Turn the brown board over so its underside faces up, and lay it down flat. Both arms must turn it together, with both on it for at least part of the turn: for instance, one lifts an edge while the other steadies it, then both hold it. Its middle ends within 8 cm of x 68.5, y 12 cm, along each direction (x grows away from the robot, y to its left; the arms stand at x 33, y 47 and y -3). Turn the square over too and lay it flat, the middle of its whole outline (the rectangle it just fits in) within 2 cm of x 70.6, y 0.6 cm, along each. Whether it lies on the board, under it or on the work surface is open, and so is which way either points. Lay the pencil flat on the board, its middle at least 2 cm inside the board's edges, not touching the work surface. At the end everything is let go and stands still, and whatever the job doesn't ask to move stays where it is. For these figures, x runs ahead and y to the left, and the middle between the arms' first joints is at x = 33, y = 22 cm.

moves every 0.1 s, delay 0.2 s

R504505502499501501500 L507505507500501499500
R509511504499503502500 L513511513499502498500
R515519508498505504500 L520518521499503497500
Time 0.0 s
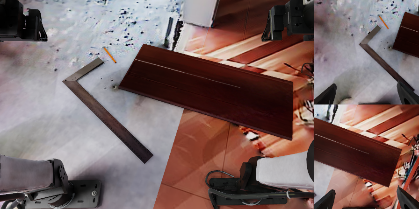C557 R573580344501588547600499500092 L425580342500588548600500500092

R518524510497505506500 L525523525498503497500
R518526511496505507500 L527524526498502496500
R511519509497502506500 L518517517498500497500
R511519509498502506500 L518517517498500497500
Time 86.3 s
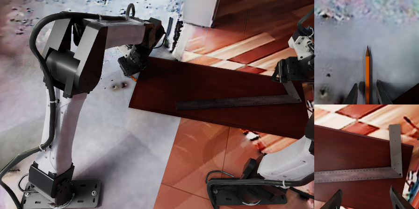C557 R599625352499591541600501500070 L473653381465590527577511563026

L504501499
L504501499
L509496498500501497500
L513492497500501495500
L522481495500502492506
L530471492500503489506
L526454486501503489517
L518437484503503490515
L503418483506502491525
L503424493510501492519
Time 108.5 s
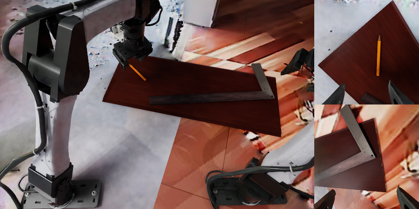C557 R605623347477594524585531458091 L477628371486598514577502563069

L487485492
L490486494
L490486494
L490486494
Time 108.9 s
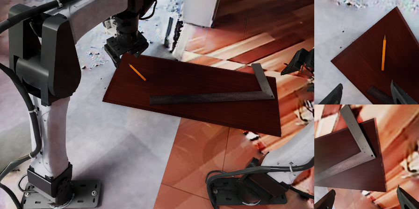C557 R605623347477594524585531458091 L475626369486598513577503563072

L490486494
L492488496
L496493497
L498499498
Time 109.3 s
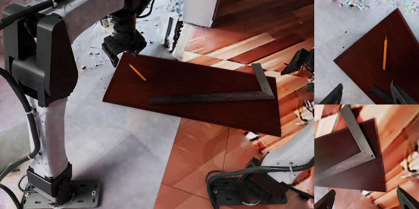C557 R605623347477594524585531458091 L473623368487598514577501563072

L499502498
hold
hold
hold
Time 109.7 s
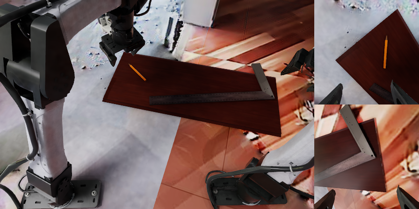C557 R605623347477594524585531458091 L473622368487598514578501563072

hold
hold
hold
hold
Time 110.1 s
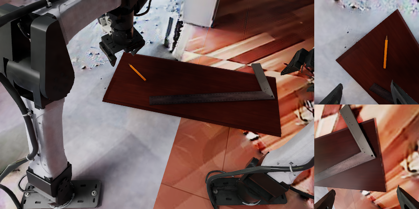C557 R605623347477594524585531458091 L473622368487598514578501563072

hold
hold
hold
hold
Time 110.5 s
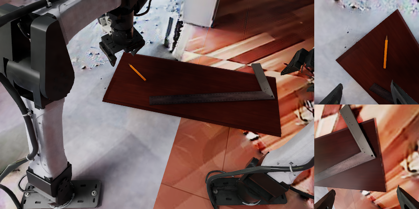C557 R605623347477594524585531458091 L473622368487598514578501563072

hold
hold
hold
hold
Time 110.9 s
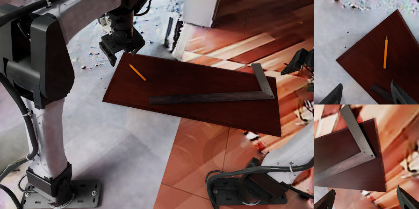C557 R605623347477594524585531458091 L473622368487598514578501563072

done
